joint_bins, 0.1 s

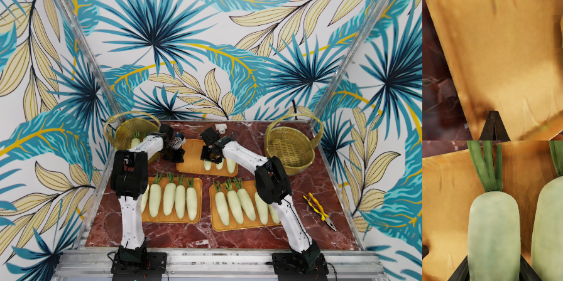R joints 38 139 118 -43 2 45, 458 50 35, 36 25 -90, -8 -95 -30, 49. L joints -7 125 92 -44 22 8, 450 184 17, 15 -40 -90, -33 -88 34, 0. Camera -100 37 889, 62 0 -79, 0 -100 1

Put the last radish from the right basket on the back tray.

128 128 128 128 128 128 175 128 128 128 128 128 128 0
